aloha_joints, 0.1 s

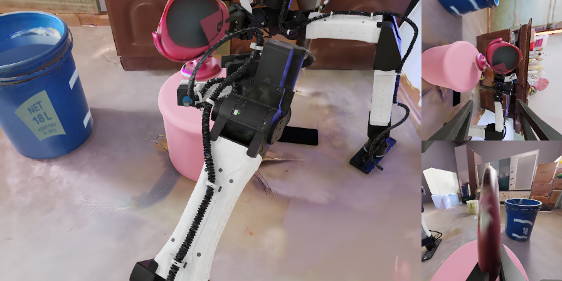R joints 24 104 97 15 -46 6, 428 -72 423, 33 94 8, 94 -33 -2, 10. L joints -75 80 113 -59 -45 -103, 200 125 478, 85 -42 -31, 23 -23 95, 69. Camera -153 517 865, 49 -48 -73, -70 -71 0
[-1.302, 1.390, 1.968, -1.029, -0.793, -1.801, 0.74, 0.426, 1.819, 1.685, 0.255, -0.806, 0.111, 0.10]

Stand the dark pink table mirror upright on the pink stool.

[-1.302, 1.390, 1.968, -1.029, -0.793, -1.801, 0.74, 0.386, 1.880, 1.592, 0.652, -1.000, 0.379, 0.00]
